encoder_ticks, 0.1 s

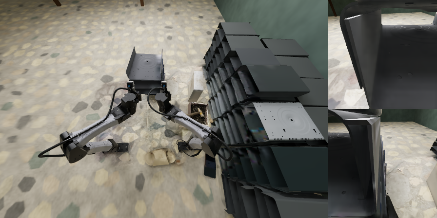R joints 45 82 62 3 45 13, 381 -94 302, 98 -1 -21, -1 -100 -2, 6. L joints -44 80 62 1 -44 -10, 379 110 307, 98 3 -21, 2 -100 -4, 6. Camera -25 -86 853, 41 -1 -91, -2 -100 1
2564,2984,2755,2081,2560,2199,6,1545,2963,2750,2059,1544,1939,6

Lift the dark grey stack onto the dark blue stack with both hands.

2564,2977,2790,2095,2557,2164,0,1540,2953,2780,2082,1521,1985,0
